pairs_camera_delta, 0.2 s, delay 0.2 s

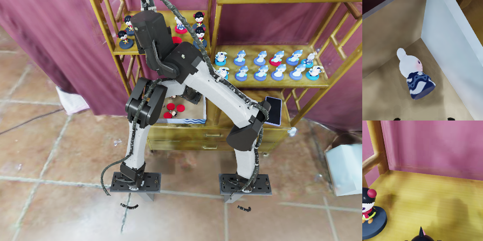R -91 -286 588, -18 -74 65, 98 -18 7, 23. L 77 -117 1012, 34 13 93, 82 45 -36, 38. Camera 839, -2 -52 -85

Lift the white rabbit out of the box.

R: position x=+1 y=+1 z=-1 rotation rx=-0.1 ry=+0.0 rz=-0.3 grip=-3 | L: position x=+0 y=-13 z=-16 rotation rx=+3.7 ry=-3.0 rz=-7.5 grip=+1
